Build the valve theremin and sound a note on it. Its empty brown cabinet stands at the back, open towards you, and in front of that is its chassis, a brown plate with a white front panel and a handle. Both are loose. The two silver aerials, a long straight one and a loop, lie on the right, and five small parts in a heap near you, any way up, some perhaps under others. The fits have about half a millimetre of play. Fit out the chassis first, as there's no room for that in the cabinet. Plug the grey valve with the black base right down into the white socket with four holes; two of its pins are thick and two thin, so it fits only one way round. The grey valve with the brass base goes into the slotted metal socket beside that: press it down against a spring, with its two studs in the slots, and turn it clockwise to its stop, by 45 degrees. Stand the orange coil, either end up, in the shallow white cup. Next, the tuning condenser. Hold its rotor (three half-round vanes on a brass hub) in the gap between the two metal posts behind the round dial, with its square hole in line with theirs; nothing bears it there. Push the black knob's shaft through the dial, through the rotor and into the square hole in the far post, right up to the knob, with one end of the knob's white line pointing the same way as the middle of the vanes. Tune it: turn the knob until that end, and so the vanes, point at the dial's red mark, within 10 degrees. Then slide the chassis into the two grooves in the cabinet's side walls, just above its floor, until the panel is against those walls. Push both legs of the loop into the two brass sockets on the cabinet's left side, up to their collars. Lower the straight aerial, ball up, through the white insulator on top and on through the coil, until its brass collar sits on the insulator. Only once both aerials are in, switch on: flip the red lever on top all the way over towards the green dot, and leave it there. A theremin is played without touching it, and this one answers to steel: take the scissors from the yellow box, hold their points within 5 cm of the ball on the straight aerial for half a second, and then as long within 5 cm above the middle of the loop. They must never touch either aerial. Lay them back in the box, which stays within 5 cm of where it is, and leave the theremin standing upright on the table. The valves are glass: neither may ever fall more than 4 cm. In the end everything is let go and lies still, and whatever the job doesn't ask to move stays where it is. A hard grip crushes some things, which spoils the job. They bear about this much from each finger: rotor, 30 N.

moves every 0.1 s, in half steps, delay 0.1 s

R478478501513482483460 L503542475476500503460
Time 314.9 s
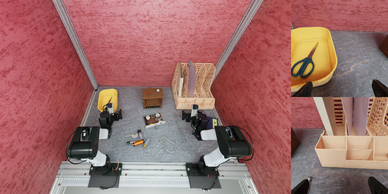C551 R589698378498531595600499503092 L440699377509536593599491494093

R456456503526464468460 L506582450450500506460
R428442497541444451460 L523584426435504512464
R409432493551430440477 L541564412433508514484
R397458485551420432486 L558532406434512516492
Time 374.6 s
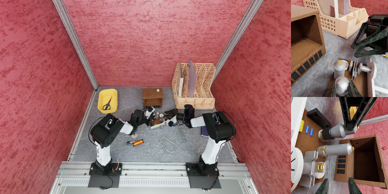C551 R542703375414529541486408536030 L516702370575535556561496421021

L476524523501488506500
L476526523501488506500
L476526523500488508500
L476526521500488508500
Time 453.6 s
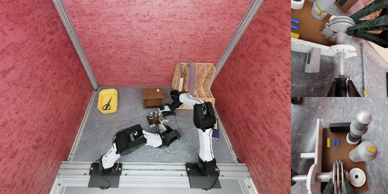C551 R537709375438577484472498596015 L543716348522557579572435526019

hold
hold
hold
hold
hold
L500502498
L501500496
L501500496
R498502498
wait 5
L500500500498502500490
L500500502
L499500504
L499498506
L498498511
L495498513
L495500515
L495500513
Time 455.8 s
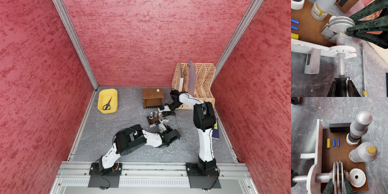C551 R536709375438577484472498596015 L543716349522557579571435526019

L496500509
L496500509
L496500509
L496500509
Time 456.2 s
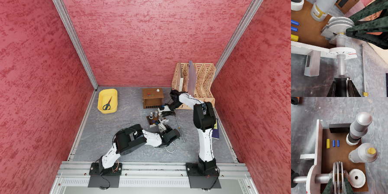C551 R536709375438577484471497596015 L543716349523557579571435526019

L496500509
L496500509
L497500507
L497500507
L497498507
L497500507
L496500509
L498498509
L497498507
R502502498 L495500505
R504502497498498500500 L495502503498498500490
R504502497 L498502498
R504502497 L501500494496500499490
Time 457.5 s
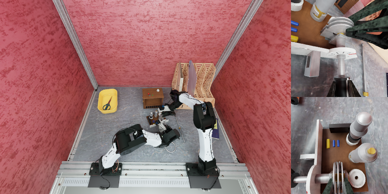C551 R536709375438577484471497596015 L543716349523556579572435525019

R504502499 L503500493
R502502500 L504500491
R502502498 L504500491
L504500491
L504500491
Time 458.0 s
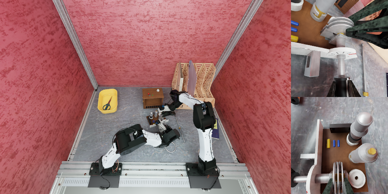C551 R536709375438577483471497596015 L543716349523556579572435525019

L502500491
L503500493
L503500495498502500490
L502500500
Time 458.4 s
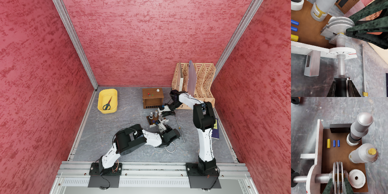C551 R536709375438577483470497595015 L543716349523557579571435526019

L499500504
L497500507
L498500509
L496500509
L496500509
L496500509
L496500509
R502502498 L496500509
R504502499 L496500509
R502500500 L496500509
L496500509
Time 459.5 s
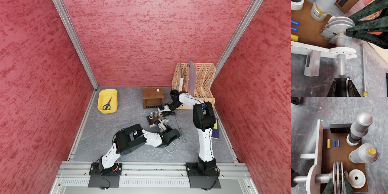C551 R536709375438577483470497595015 L543716349523557579572435526019

L496500509
R500500500 L496500509
R498500498 L496500509
L496500509
R500502498 L498500509
L498500509
L496500509
R502504500 L496500509
R502504500 L496500509
R504504499 L496500509
R504504499 L496500509
R504504499 L496500509
R502502498 L498500509
L496500509
L496500509
L496500509
L498500509
L496500509
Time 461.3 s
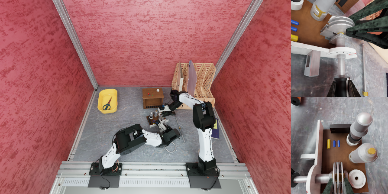C551 R536709375438576482471498596015 L543716349523557579572435526019

L496500509
L496500509
L496500509
L496500509
L496500509
L496500509
L496500509
L496500509
L496500509
L496500509
L496500509
L495500507500500500490
L493500506500498500490
R502502502 L498500500
L501500496
R504502501 L503500493
R504502501 L504500491500500500490
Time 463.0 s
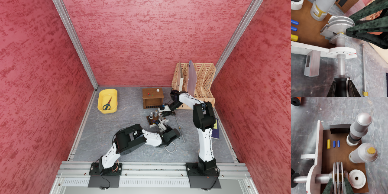C551 R536709375437576482471498596015 L543716349523558579572435527019

R506502501 L502500491
R504504501 L501500494
R504504501 L501500496
R504504499 L501500496
R504504499 L501500496
R504504499 L501500496
R504504499
R504504499
R504504499 L502500498
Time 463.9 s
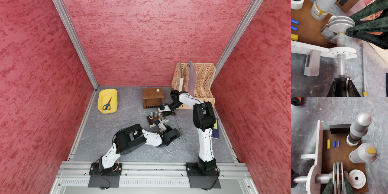C551 R536709375437576482471498596015 L543716349523558578571435527019

R502504500 L502500500500502502490
R502504500 L501500504
R502504500 L499500506
R504504499 L496500511
R504504499 L495500515
R502504500 L495500515
R502504500 L497500513
R502504500 L497500513
R502504500 L497500513
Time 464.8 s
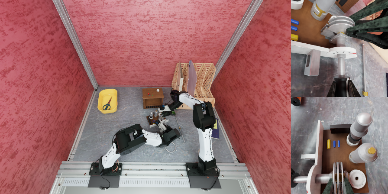C551 R536709375437576482471498596015 L543716349523558578571435527019

R502504500 L497500513
R502504500 L497500513
R502504500 L496500511
R502504500 L496500511
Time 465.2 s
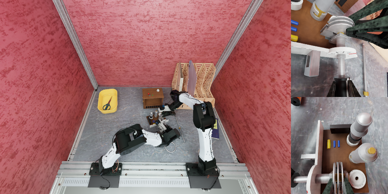C551 R536709375437576482471498596015 L543716349523558578572436526019

R504504499 L496500511
R504504499 L496500511
R502504500 L496500511
R502504500 L496500511
R502504500 L496500511
R502504500 L496500511
R502504500 L496500511
R502504500 L496500509500498498490
R504504499 L495500507
R502504500 L497502505
R502504500 L498502500
R502504500 L499500496500498500490
R504504499 L502502491
R504504499 L502500491
R504504499 L502500491500500500490
R502504500 L501500494
R504504499 L501500494
R504504499 L501500494
R504504499 L501500494
R504504499 L501500494
R504504499 L501500494
R504504499 L501500494
R504504499 L501500496
R504504499
R504504499
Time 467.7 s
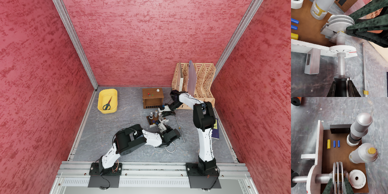C551 R536709375437576482471498596015 L543716349523558578572436526019

R504504499
R504504499
R504504499
R504504499
R504504499
R504504499
R504504499
R504504499
R504504499
R504504499498500498500 L504496501501500496490
R504502497 L509494502502502491490
R506500499499500496500 L508494500502502489490
R506500501 L508492500501502487490
R506500501500502492500 L504494501501502487490
R507498503501502487500 L502496500501502487490
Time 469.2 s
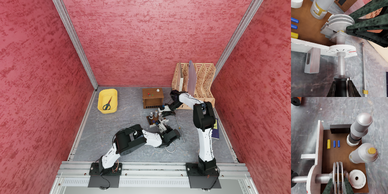C551 R536709375437576482471498596015 L543716349523557579571435526019

R505498503505502485500 L500496500500502490490
R505498505506502480500 L498498498498502492490
R503496504506502480500 L498498498499502494490
R501496504507502482500 L498498498499502494490
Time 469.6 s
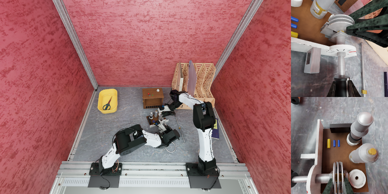C551 R536709375439578483470498596015 L543716349525556579570433526019

R499496504505502487500
R498496502504502489500
R498496502504502491500
R498498502503502493500
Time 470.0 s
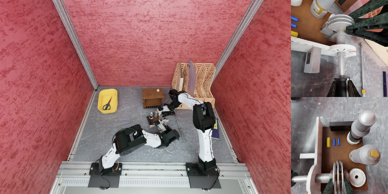C551 R536709375443581485470497595015 L543716348526556579569432525019

hold
L496500503
L496500503
L498500502
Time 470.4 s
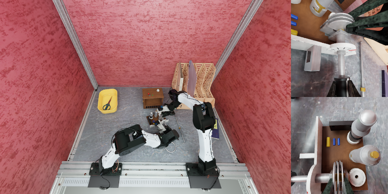C551 R536709375444582485470497595015 L543716348527556578568431525019

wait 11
L501498504
L501498504500502500490
L500498508
L499498513
L497500517
L494500520
L494500520
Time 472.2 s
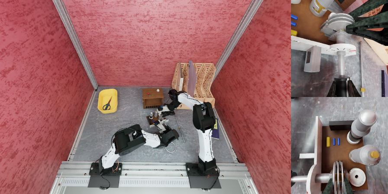C551 R536709375445582485470497596015 L543716348528556578568431525019

L493500518
L495500515
L497500513
L497500513
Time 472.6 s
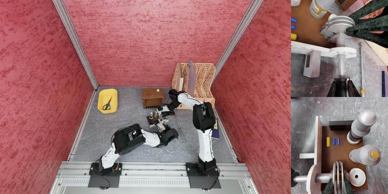C551 R536709375445582485470497596015 L543716349528556578568432525019

L497500513
L497500513
L497500513
L497500513
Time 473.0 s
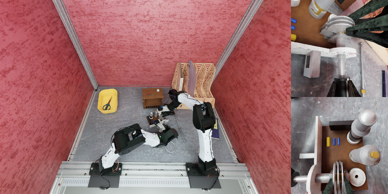C551 R536709375445582485470497596015 L543716349528557578569432525019

L497500513
L498500511
L498500511
L499500513
L497500513
L497500513
L498498511502496498490
L500496510503494495490
L501496504505494495490
L502498498505494495490
L501500496505494497490
R500498502 L503500493505494497490
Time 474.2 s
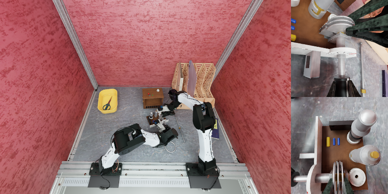C551 R536709375445582485470497596015 L543716349529556577569432524019

R502500502 L505502493508494498490
R505500503 L503502495508494498490
R507502503 L503502495508494498490
R509502502 L503504495508494498490
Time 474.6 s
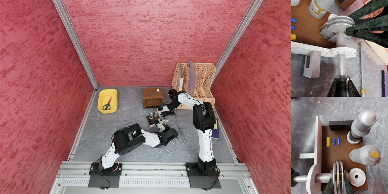C551 R536709375445582485470497596015 L543716349529556577568431525019

R509504502 L503504495508494498490
R509504502 L503502495508494500490
R506504501 L503502495508494500490
R506504501 L504502497506494501490
R506504501
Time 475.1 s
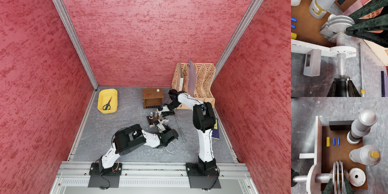C551 R536709375445582485470497596015 L543716349528554579568430524019

R506504501 L502500502502498500490
R506504501 L501500504
R506504501 L499500506
R506504501 L498500511
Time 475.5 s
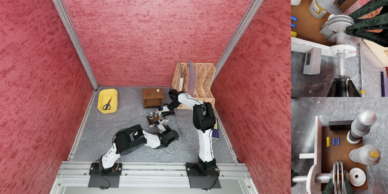C551 R536709375445582485470497595015 L543717349527553580567430524019

R506504501 L497500513
R506504501 L495498515
R506504501 L497498515
R506504501 L497500515
R506504501 L495500515
R506504501 L495500515
R506504501 L497500515
R506504501 L497498515
R506504501 L497500515
R506504501 L497500515
R506504501 L497500515
R506504501 L497498513
R506504501 L497498513
R506504501 L497500513
R506504501 L497500513
R506504501 L497498513
R506504501 L497498513
R506504501 L497500513
R506504501 L497500513
R506504501 L497500513498500500490
R507504503 L499500513498502498490
R506504501 L499500513
R506504501 L497500513
R506504501 L497498515
R506504501 L495498517
R506504501 L494498520
R506504501 L492498520
R506504501 L492498520
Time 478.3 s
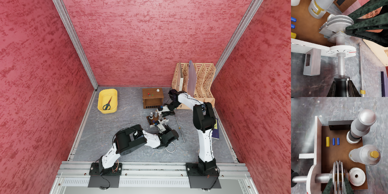C551 R536709375445582486470497595015 L543717349527553580568430523019

R506504501 L492498518
R506504501 L493498516
R504504499 L493498516
R504504499 L493498516
R506504499 L493498516
R506504501 L493498516
R506504501 L493498516
R504504499 L493498516
R504504499 L493498516
R504504499 L493498516
R506504501 L493498516
R506504501 L493498516
R506504501 L493498516
R504504499 L493498516
R504504499 L493500516496500499490
R504504499 L491500516
R506504501 L491500514
R506504501 L491500514494500499490
R506504501 L491500514494498499490
R504504499 L493500514491498498490
R504504499 L493500514491498498490
R504504499 L493500514491498498490
R506504501 L493500514489500498490
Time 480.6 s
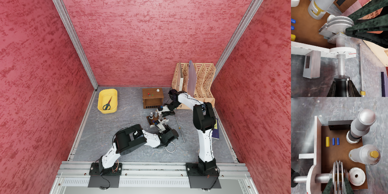C551 R536709375445582486470497595015 L543717350527554580568430524019

R506504501 L493498514489500498490
R506504501 L492498512489500496490
R504504499 L494498511491500496490
R504504499 L494498509491500496490
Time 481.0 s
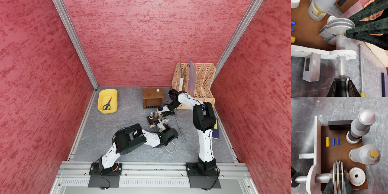C551 R536709375445582486470497595015 L543716351527554579568430524019

R504504499 L495498507491500498490
R504504499 L497498507491500498490
R504504499 L497498505491500498490
R504504499 L497498505493500497490
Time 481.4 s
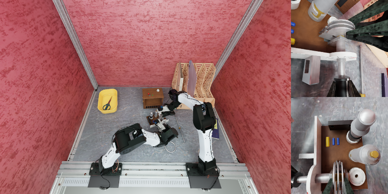C551 R536709375445582486470497595015 L543716351527555579568431525019

R504504499 L497498505493500495490
R504504499 L497498505493500495490
R504504499 L495498505493500495490
R504504499 L495498505493500495490
R504504499 L497498505493500495490
R504504499 L497498505493500497490
R504504499 L497498505493500497490
R504504499 L497498505493500495490
R504504499 L497498505493500495490
R504504499 L497498505493500495490
R504504499498500500514 L497496507495498497490
R502502498498500500507 L497494507497498496490
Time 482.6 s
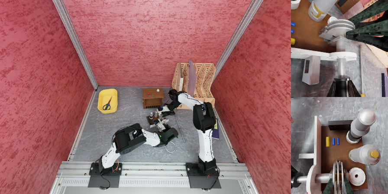C551 R536709375445582486470497595017 L543716351527555579568431525019

L497498505498500498490
L498502500496500501490
L499504496496502503490
L499508496495502505490
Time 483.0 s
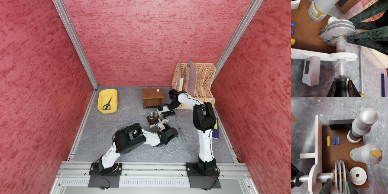C551 R536709375446583486470497595022 L543716351527555579567430525019

L500504498495502503490
L502502500495504503490
L501500506495504503490
L500498510495504503490
L499498515494502501490
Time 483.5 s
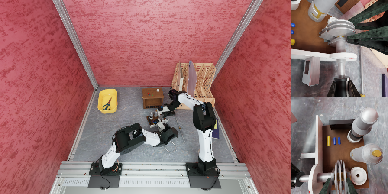C551 R536709374446583485470498595022 L543716351527555579568431525019

R496502501 L496498519
L495498524
L494498528
L490498531
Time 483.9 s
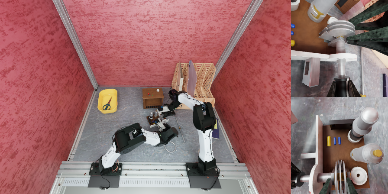C551 R537709374446583485470498596022 L543716352527556578569432525019

L488500531
L488500529
L488500529
L489500525
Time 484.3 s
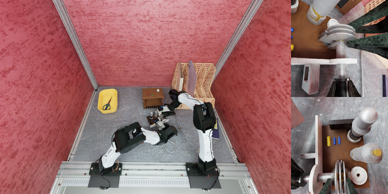C551 R537709375446583486471497596022 L542716354527556578568432526019

L490500520
L491500516
L493500514
L493500514
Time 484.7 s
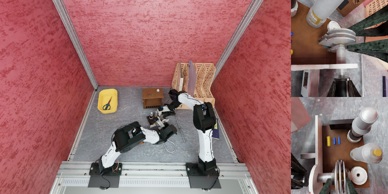C551 R537709375446583486471497596022 L542716355527556578568431526019

L492500512
L494500511
L494500511
L492500512
L492500512
L494500511
L492500512
L492500512
L494500511
L492502512496498503490
L490504510
L490504510495498503490
L490504510495498503490
L490504510495496503490
